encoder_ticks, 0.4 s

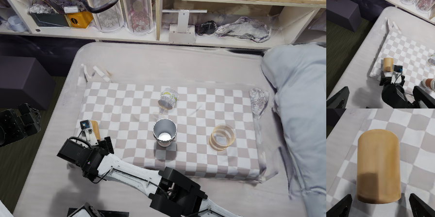R joints 71 148 126 -36 24 43, 266 307 36, 54 32 -78, 38 -92 -11, 87. L joints 43 71 100 -84 17 11, 222 388 356, 60 16 -79, 40 -91 11, 94. Camera 52 27 816, 44 3 -90, 6 -100 0
2853,3732,3479,1637,2324,2543,87,2534,2860,3186,1093,2238,2178,94

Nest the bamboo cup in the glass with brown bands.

2848,3762,3505,1652,2330,2533,86,2534,2859,3186,1093,2239,2178,95
